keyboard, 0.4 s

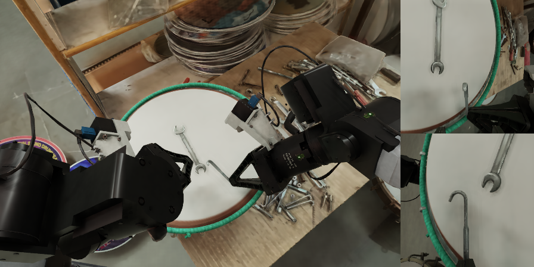R 25 454 196, -77 63 -5, 48 63 62, 3. L -63 380 183, 40 68 62, 63 -69 35, 37. Camera 655, -7 84 54, 100 8 0

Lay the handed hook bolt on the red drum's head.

R> a11 r2 w5 k1 j1 x3 L> x1
